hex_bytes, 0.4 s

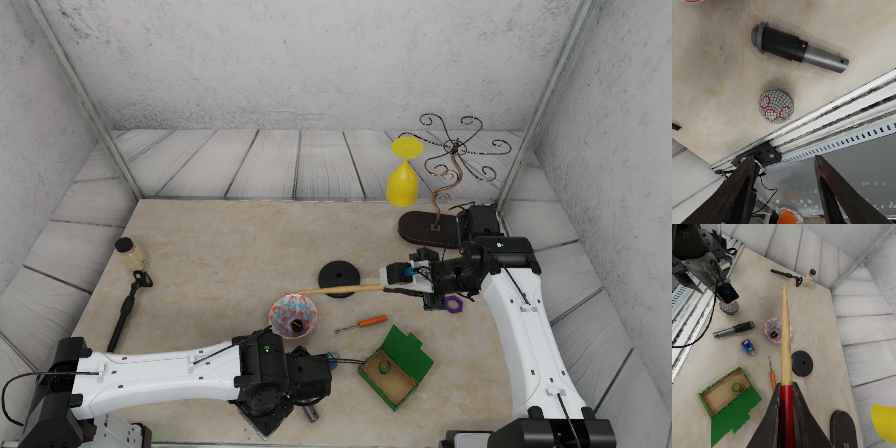R 97 606 381, -79 58 21, -5 -40 91, 12. L -150 753 211, -22 97 8, 75 22 -63, 59. Camera 895, 0 75 66, 100 1 0

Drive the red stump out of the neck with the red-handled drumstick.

800800800800800800FFF90680E88385380D465641
